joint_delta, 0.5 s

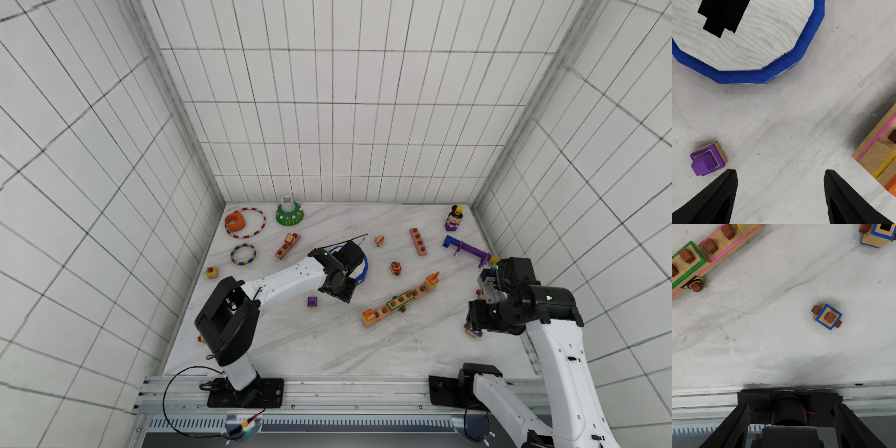R joints 1 50 62 -89 0 0, 135 -315 200, 23 -1 -97, -9 -100 -1, 55. L joints -46 98 73 -50 -4 -21, 263 46 111, 24 -14 -96, -42 -90 3, 55. Camera -129 61 893, 65 0 -76, 0 -100 0

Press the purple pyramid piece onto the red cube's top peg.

R500500500500500500501 L561417388509463389501
